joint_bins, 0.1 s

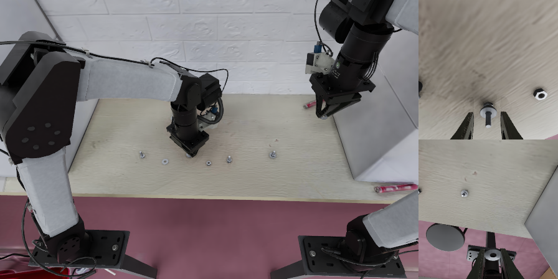R joints 13 92 90 -89 0 0, 263 -249 193, -1 -1 -100, 23 -97 1, 19. L joints -42 113 78 -56 0 1, 260 72 28, -1 1 -100, -68 -73 0, 32. Camera -83 -5 556, 59 3 -81, 3 -100 -2

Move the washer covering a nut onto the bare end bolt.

128 128 128 128 128 128 39 128 129 128 128 128 128 90
